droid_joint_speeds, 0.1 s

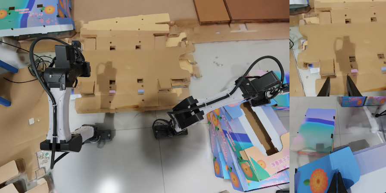R joints -74 82 84 -41 17 12, 71 -638 308, -6 -79 -60, -100 7 1, 0. L joints -6 70 94 -76 0 0, 279 201 344, 63 -7 -78, -10 -99 0, 25. Camera -151 -29 1017, 36 -6 -93, -8 -100 3

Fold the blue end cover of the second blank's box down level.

[-0.02, -0.03, -0.13, 0.10, -0.02, -0.02, 1.00, 0.00, 0.00, 0.00, 0.00, 0.00, 0.00, 0.72]
